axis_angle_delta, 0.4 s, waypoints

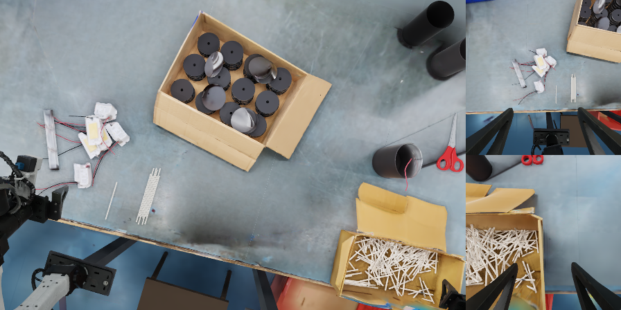R 293 -750 117, 55 3 -83, 5 -100 0, 80. L 277 356 321, 48 1 -88, 2 -100 0, 94. Camera 428 -50 1255, 4 1 -100, 28 -96 0

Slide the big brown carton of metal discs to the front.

right position: -3.1 2.6 5.6; rotation: -0.42 0.08 0.91 2.8; gripper: 8.0
left position: 0.0 0.0 0.0
